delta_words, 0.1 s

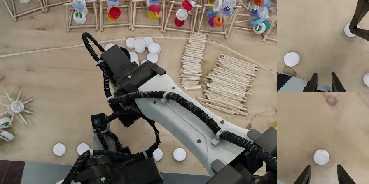R -16 657 166, -9 99 7, 80 3 60, 45. L -68 647 59, -7 89 45, 98 -3 21, 24. Camera 699, 0 95 31, 100 0 0

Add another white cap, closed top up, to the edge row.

R right 4 down 2 tipnear 1 tipright 3 close 1 L left 14 down 13 away 3 tipaway 2 ccw 1 tipleft 3 close 1
